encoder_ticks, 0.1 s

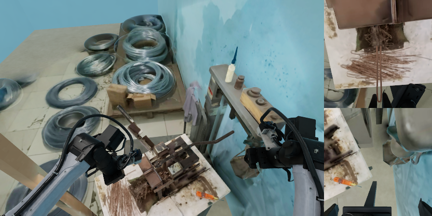R joints -23 65 91 -91 -11 -20, 199 -359 298, 46 1 -89, 0 -100 -1, 92. L joints -33 81 88 -88 8 34, 199 152 222, 5 -20 -98, -92 -39 3, 5. Camera -87 -15 865, 71 -1 -71, -5 -100 -3
1784,2789,3088,1009,1924,1815,92,1668,2975,3045,1049,2144,2429,5

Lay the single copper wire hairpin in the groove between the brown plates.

1784,2789,3088,1009,1924,1815,92,1568,2996,3100,1040,2103,2280,2
